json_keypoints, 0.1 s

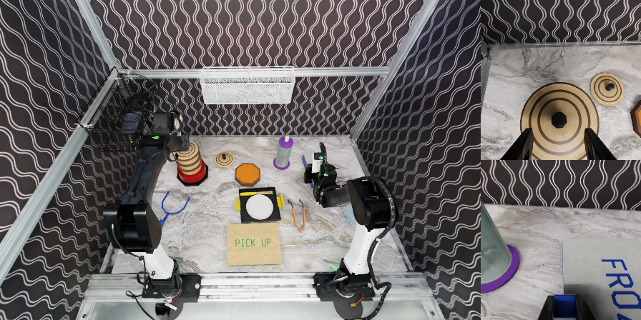R 485 -269 61, 93 7 -37, 8 -100 0, 18. L 473 297 251, 70 -1 -71, -1 -100 0, 46. Camera -124 53 879, 62 1 -78, 0 -100 -1
{"right": {"points": [373.2, -278.1, 105.3, 483.1, -250.3, 61.5, 486.1, -288.1, 61.5]}, "left": {"points": [388.2, 297.8, 335.8, 472.4, 263.8, 250.7, 473.1, 329.4, 250.6]}}

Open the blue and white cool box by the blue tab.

{"right": {"points": [374.3, -288.4, 123.3, 483.6, -256.0, 82.4, 486.5, -288.1, 77.7]}, "left": {"points": [388.2, 297.8, 335.8, 472.4, 264.3, 250.7, 473.1, 328.9, 250.6]}}
